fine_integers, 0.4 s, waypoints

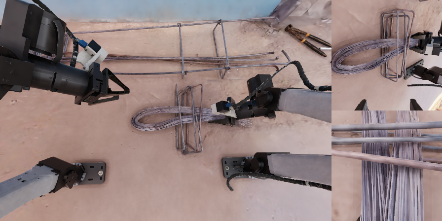R 189 -187 28, 0 77 -64, 100 0 0, 41. L 212 114 214, 5 -69 -73, 4 -72 69, 46. Camera 59 8 567, 28 -3 -96, -3 -100 3
18883,-18657,2831,-16968,-16969,-8007,4142,21228,11368,21441,23824,748,367,4637

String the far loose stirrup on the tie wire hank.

18887,-19920,1467,-17651,-17648,-7204,432,19090,15433,23173,24597,98,-347,5024
